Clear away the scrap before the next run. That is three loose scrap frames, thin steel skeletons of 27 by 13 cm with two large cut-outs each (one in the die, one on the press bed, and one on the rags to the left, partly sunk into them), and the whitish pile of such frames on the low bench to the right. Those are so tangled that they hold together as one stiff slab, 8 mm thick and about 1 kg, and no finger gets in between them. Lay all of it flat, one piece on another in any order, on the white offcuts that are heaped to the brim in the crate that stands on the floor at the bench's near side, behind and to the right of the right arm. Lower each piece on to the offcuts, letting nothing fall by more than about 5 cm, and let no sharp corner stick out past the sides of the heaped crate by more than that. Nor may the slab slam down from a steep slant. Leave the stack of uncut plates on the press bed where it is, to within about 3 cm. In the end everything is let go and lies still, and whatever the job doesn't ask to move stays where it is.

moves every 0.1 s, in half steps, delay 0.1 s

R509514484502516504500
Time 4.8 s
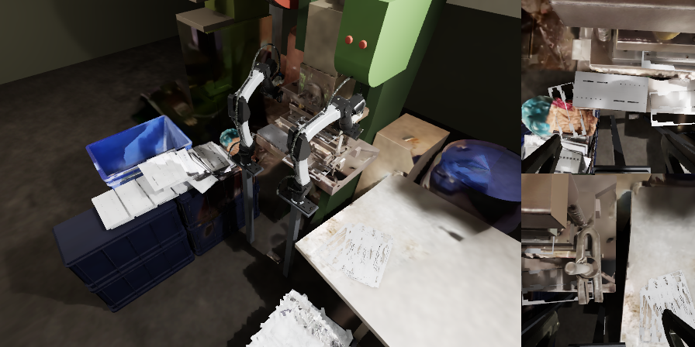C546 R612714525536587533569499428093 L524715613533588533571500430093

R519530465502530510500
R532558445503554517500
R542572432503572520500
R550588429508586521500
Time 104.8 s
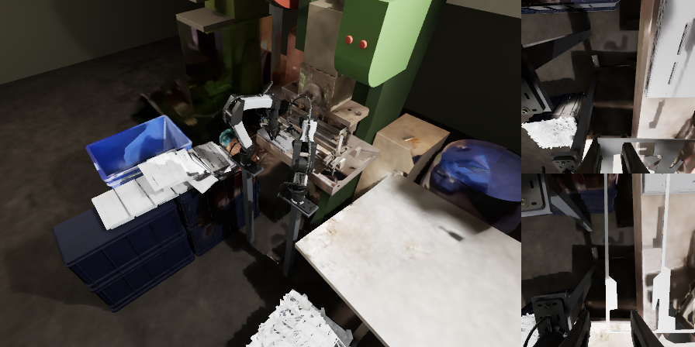C546 R553751537481595525578499563038 L522761577504600493578501563020

R495496509
R496500504
hold
hold
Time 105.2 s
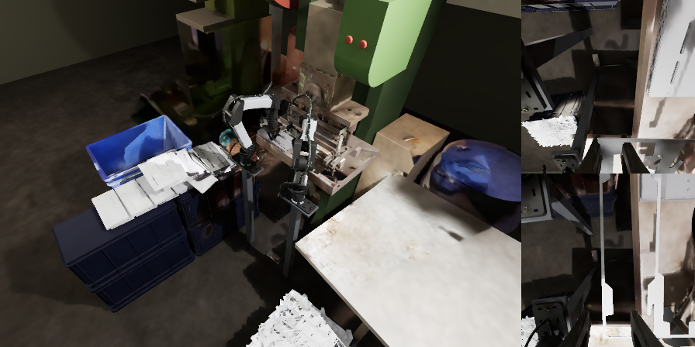C546 R552750538479594526578499563038 L522761577504600492578502563020

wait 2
R499512499
R497526497501500501500
R498538496
R498544493
R500530494503498500500
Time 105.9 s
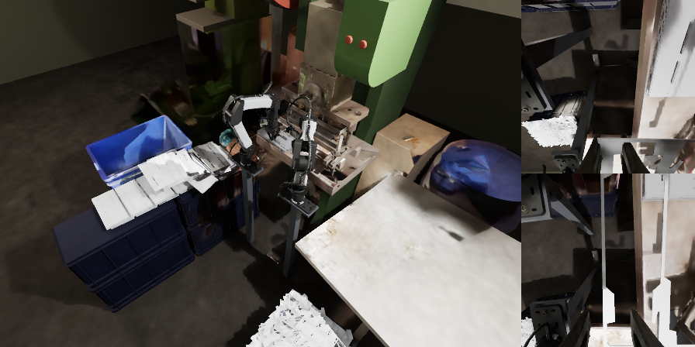C546 R552753538479594526577501563038 L522761577504600492578502563020

R501524499
R501522499
R501524496
R501520496
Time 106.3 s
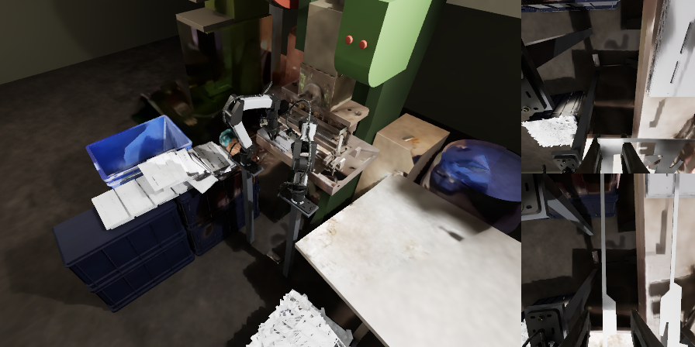C546 R552757538478594526577500563038 L522761577504600492578502563020

R501518496
R501520496
R501520493
R501516493
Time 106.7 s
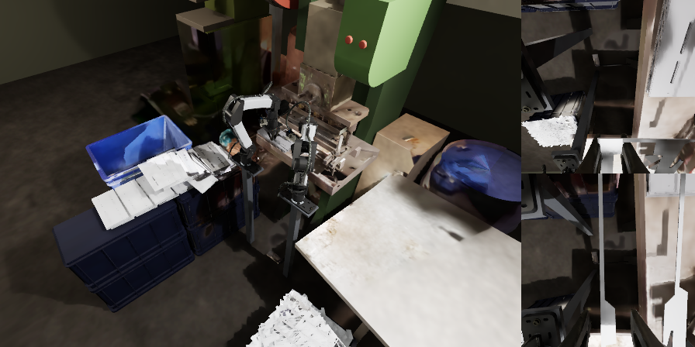C546 R552759539478594527577500563038 L522761577504600492578502563020

R501510493
R501506493
R500506492
R500508492
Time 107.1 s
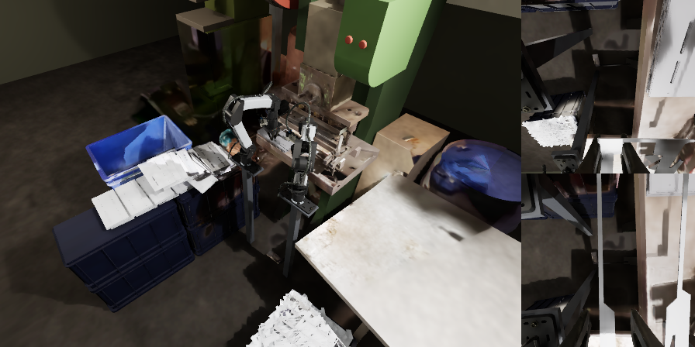C546 R552760539478594527577500563038 L522761577504600492578502563020

R501508490
R500506492
R501502496
hold
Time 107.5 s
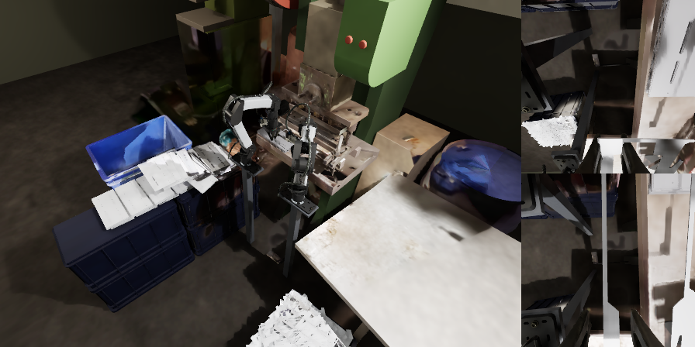C546 R552761538478594527577499563038 L522761577504600492578502563020

R501502499500500500462
R499502499499500501462
R499502499499500501483
R499500499499500501488
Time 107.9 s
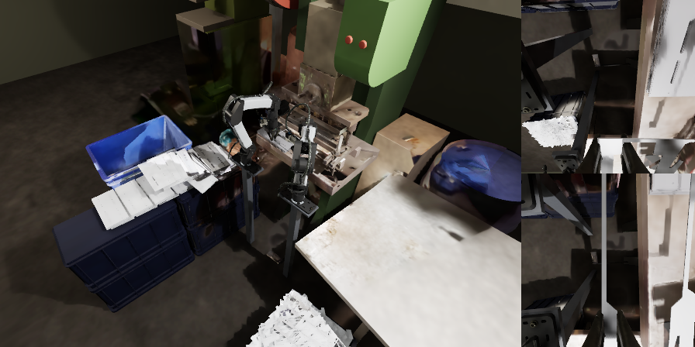C546 R552761538478594527577499564013 L522761577504600492578502562020

R499500499499500501488
R499500499499500501488
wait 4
L500500500500498500516
L500500500500500500516
L500500500500500500514
hold
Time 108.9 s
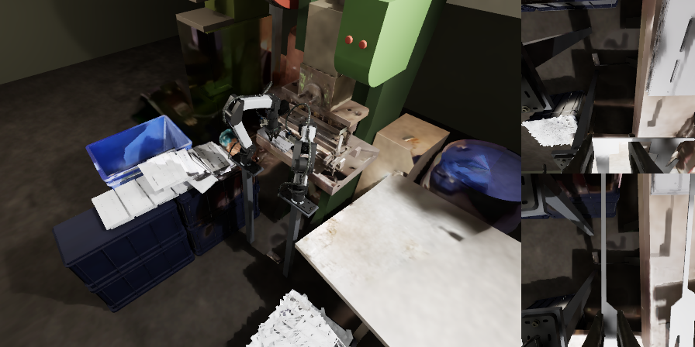C546 R551761537477594527577500564013 L522761577505600492578501562034

R504500501
R504500501
R504500501 L497478503
R504500501 L496458504
R504500501 L489436523500510500500
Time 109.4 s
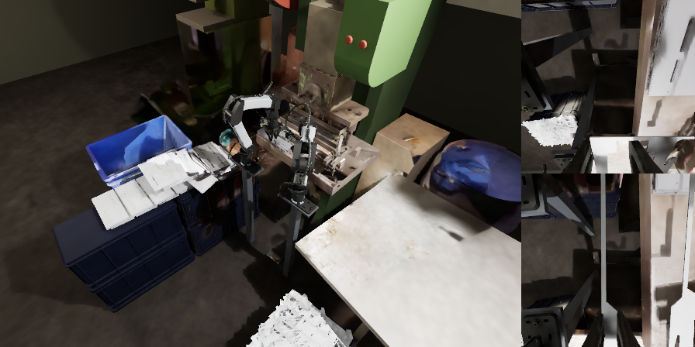C546 R551761537477594526577501564013 L522760577504600492578502562034

L479426540503518500500
R518488487501498490490 L457436564503530500500
R534476472499494483490 L440448573503542503500
R565450448499488466490 L433462566502546504500
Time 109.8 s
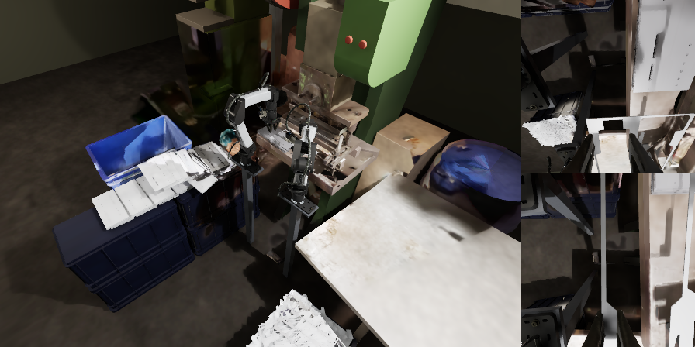C546 R552761537478594526577500564013 L520750585507600494580498560034

R587424431499482455490 L438468554503550503500
R603406410494478442490 L458478530503542503500
R611404393485476437490 L475486512503530503500
R612410378474480437490 L489490500502520504500
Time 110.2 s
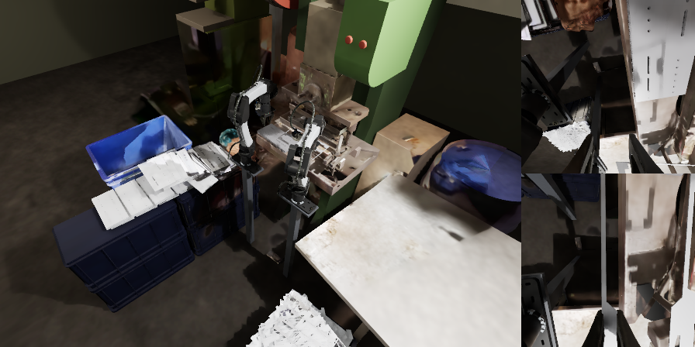C546 R566749529497596529573482566013 L512747594506600493588498547034

R613416370467484439490 L493492502502512504500
R605416362461490445490 L494492503503508503500
R593414360459496448490 L495492506503506503500
R570410352458508455490 L496492504504504501500
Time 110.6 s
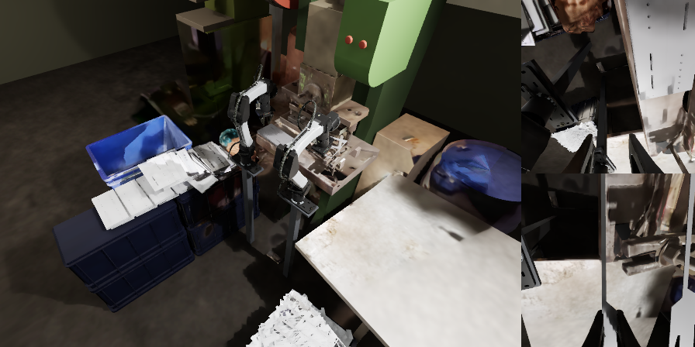C546 R585734511525595518567469568013 L511746594505600492591499542034

R553408347456518459490 L497494503
R530418342458538469490
R515428341461552477490
R506458344471570487490
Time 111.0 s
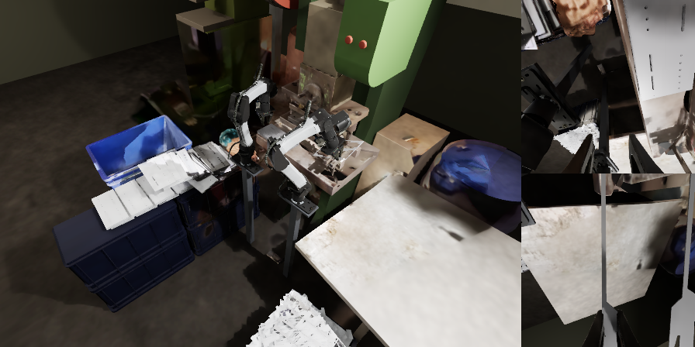C546 R595720488545589496573466559013 L511746594504600493591499540034

R505480348480582492490
R504514353491588495490
R510536355501590496490
R504568356511588494490
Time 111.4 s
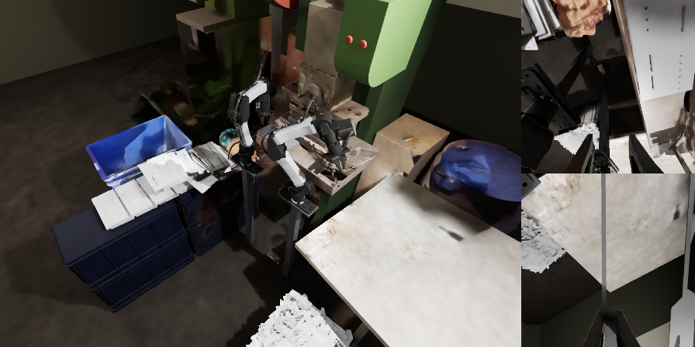C546 R594719464539587469592467522013 L511746594504600493591499540034

R500580357519584488490
R490592364525578482490
R487592370526572475490
R481596378525564471490
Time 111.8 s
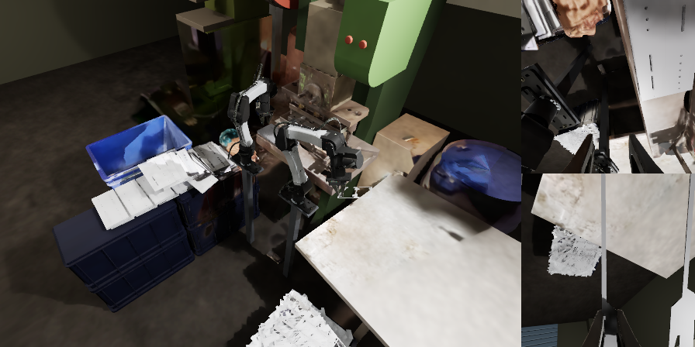C546 R589734440518592466591471471013 L511746594504600493591499540034

R478602380525562471490
R472606383523558470490
R469608384522558471490
R464610387520556470490
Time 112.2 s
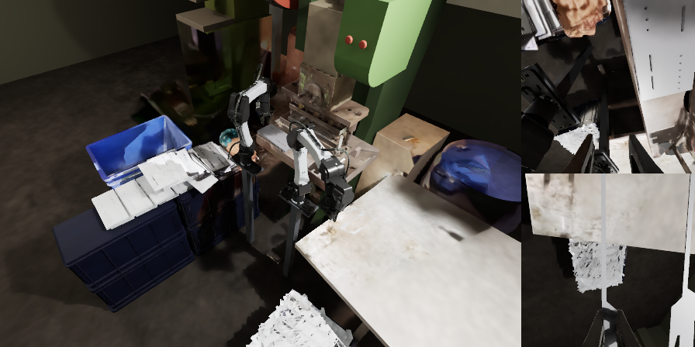C546 R581753422516596476571472436013 L511746594504600494591499540034

R461612389519556471490
R457616394517556470490
R456620395516556471490
R454624400516556471490
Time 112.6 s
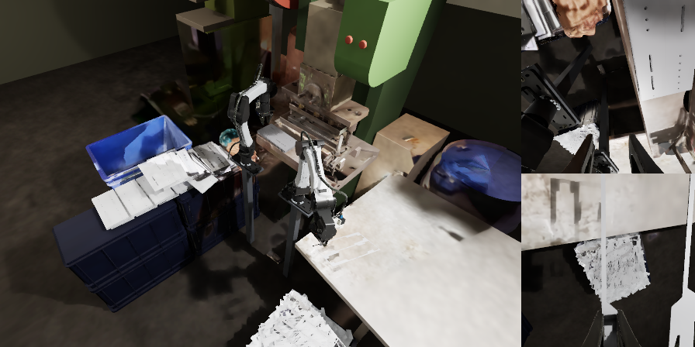C546 R571773405520597484545476414013 L511745594504600494591499540034

R454624400515556473490
R456618392511556474490
R456618392509558476490
R459624398511556477490
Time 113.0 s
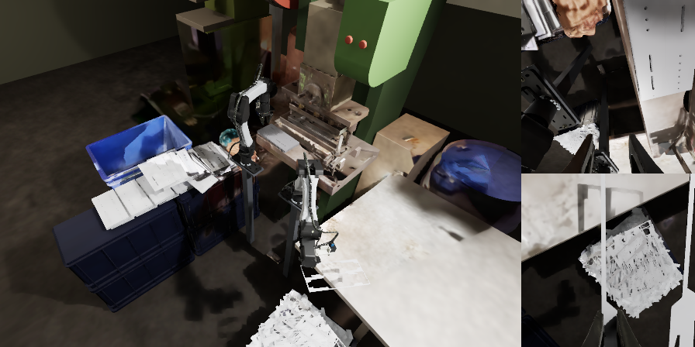C546 R561797392526596490516485402013 L511745594504600494591499540034

R460632408512556478490
R465640420514554480490
R468644429515552481490
R474650437515550484490
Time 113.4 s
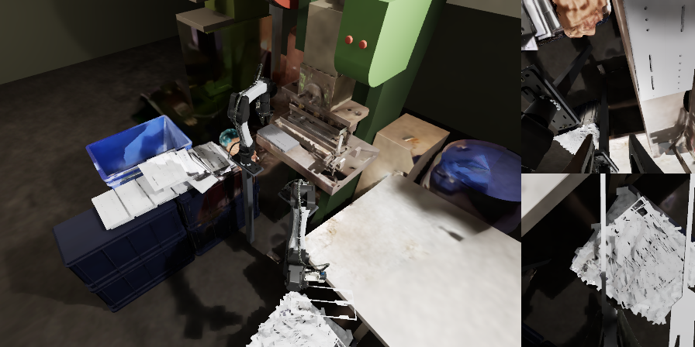C546 R553820379531594489489493401013 L511745594504600494591499540034

R480654443515548487490
R486660451515544490490
R492662456515544492490
R495666465515542495490
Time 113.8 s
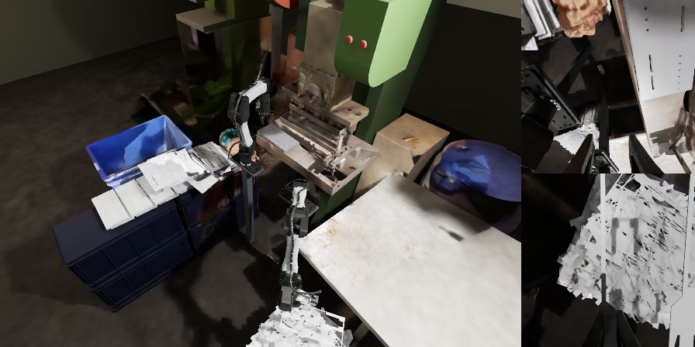C546 R548847369533594489468500405013 L511745594504600494591499540034

R498666476514542497490
R498656490514538500490
R500646503513534501490
R503618511513528501490
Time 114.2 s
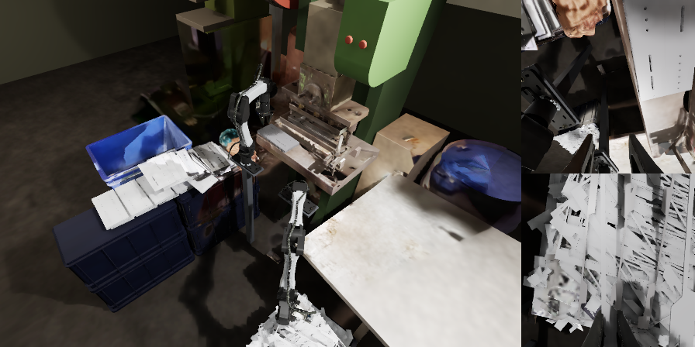C546 R547873364532594487452504412013 L511745594504600494591499540034

R505594515511522502490
R505564518511514502490
R503544517510510501490
R503526517510506501490
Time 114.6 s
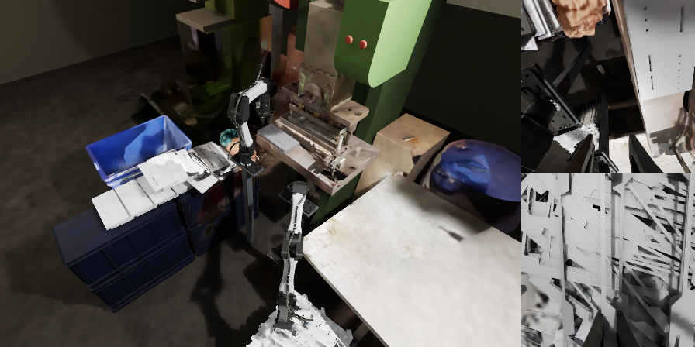C546 R546888364531594485444505417013 L511745594504600494591499540034

R505516518510504501490
R506512520510504501490
R506512520509504503490
R506514520509504503490
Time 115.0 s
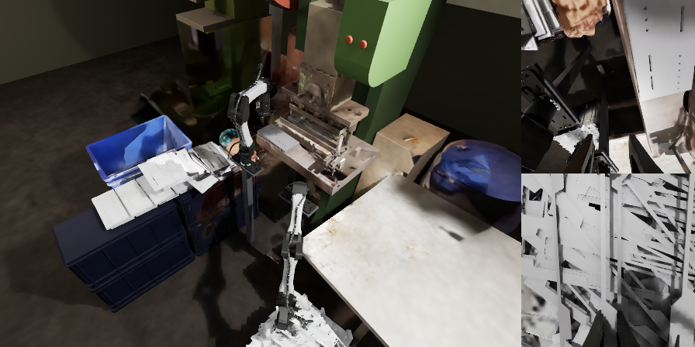C546 R546889364531594486443506418013 L511745594504600494591499540034

R505514518507504501490
R505512518507502501490
R506512517
R506510514
